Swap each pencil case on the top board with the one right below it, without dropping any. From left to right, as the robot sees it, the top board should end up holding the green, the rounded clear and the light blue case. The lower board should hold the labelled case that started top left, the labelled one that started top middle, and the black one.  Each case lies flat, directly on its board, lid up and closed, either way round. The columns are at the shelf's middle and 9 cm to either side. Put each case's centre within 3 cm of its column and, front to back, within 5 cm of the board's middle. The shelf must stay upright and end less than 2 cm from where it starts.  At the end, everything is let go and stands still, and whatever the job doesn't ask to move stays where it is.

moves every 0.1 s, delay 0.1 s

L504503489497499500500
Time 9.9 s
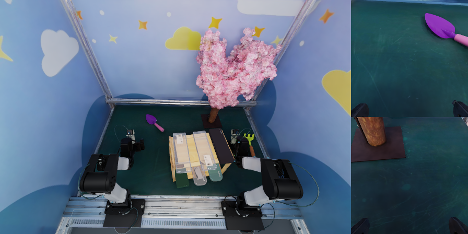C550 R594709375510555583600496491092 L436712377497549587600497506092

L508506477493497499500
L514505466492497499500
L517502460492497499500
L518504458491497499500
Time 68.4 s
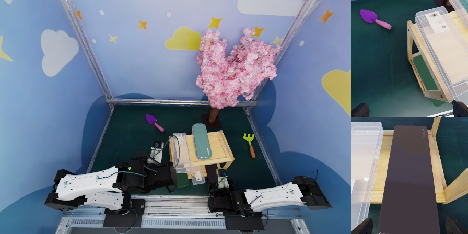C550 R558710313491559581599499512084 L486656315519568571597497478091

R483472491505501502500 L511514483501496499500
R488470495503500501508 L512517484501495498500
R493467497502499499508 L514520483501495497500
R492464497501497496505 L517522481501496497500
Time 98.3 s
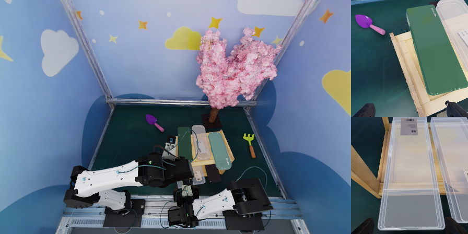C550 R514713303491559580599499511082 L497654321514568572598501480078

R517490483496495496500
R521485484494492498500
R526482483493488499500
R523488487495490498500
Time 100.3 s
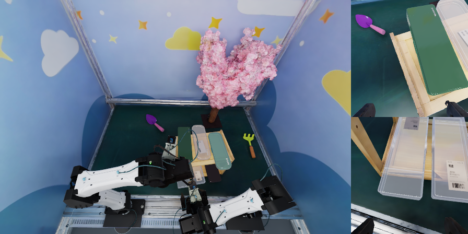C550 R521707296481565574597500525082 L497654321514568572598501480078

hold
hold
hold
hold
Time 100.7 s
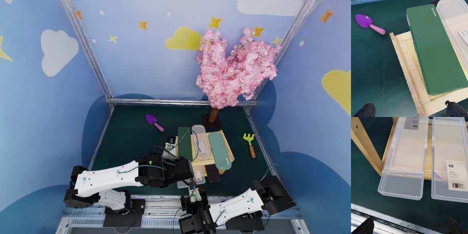C550 R521707296481565574597500525082 L497654321514568572598501480078

hold
hold
hold
hold
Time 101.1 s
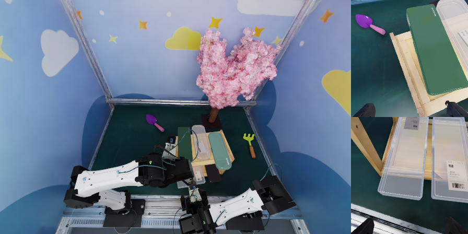C550 R521707296481565574597500525082 L497654321514568572598501480078

done
